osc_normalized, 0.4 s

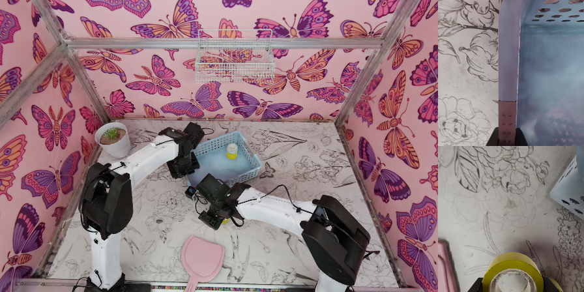R 240 35 54, 17 33 -93, 88 -48 -1, 46. L 391 135 80, 18 9 -98, 45 -89 0, 12. Camera -52 -13 815, 62 2 -79, 2 -100 -1

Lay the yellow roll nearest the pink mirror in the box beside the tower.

[0.141, -0.191, 0.319, -0.004, -0.008, -0.176, 0.34, 0.000, 0.000, 0.000, 0.000, 0.000, 0.000, 1.00]
